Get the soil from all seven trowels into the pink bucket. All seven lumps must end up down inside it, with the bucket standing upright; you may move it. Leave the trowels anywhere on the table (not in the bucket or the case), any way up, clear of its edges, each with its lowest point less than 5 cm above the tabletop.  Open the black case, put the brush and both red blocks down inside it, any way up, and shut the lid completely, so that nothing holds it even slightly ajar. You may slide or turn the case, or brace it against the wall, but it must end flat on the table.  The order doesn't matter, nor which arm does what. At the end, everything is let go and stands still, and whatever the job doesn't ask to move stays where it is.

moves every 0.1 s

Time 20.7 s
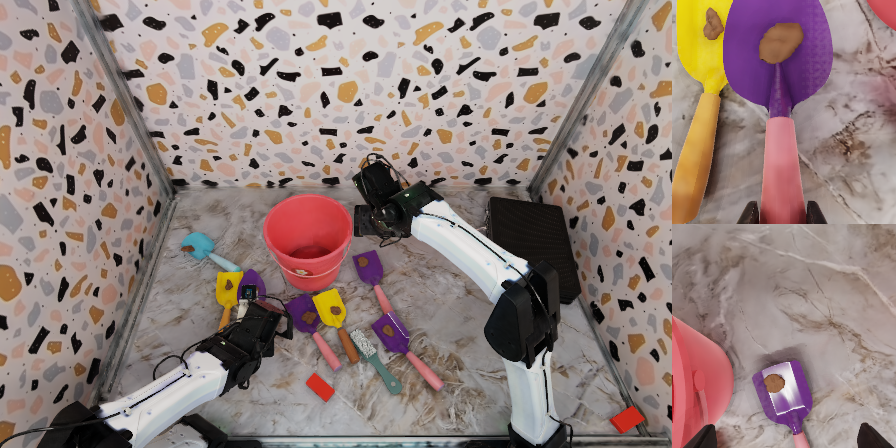C550 R524672395496582557600504501074 L450706344484576563599511512021

R548495504498503486509 L501498502
R548496505498503486509 L501498502
R551498507498504486505 L501498502
R556500509498505485500 L501498502
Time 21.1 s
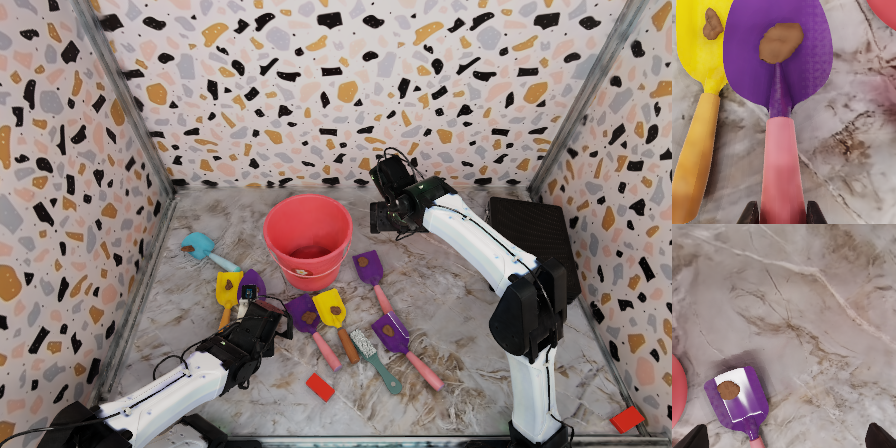C550 R537673398507584554600494497083 L450706344484576563599511511021

R556504510498505484500 L501498502
R555507509497504483500 L501498502
R543508504496503485500 L501498502
R543513504495503484500 L501498502
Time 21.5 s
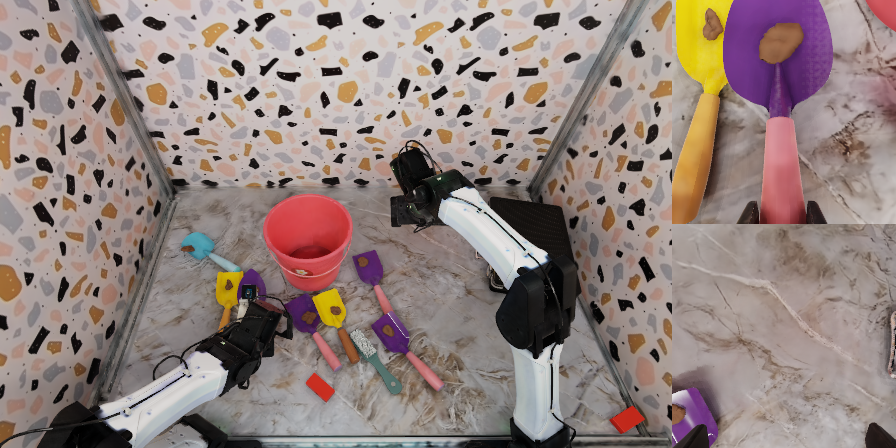C550 R550672402517583553599485492083 L450706344484576563599511511021

R545518505494504483500 L501498502
R551522507493505482500 L501498501
R544522505493504484500
R545522505493504484500
